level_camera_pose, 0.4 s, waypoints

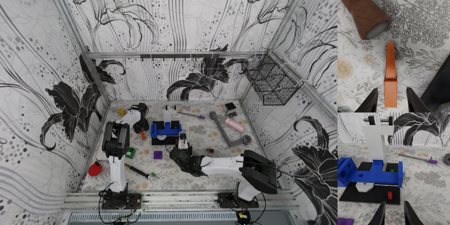R 66 753 410, -8 34 94, 100 1 8, 29. L -193 855 546, -5 99 12, 93 0 38, 40. Camera 895, 0 77 64, 100 1 0
R517688352492534594600501508029 L452714386495599512593500538040

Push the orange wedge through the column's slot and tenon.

R517688352493535594600500508029 L451719386495599512593501538040
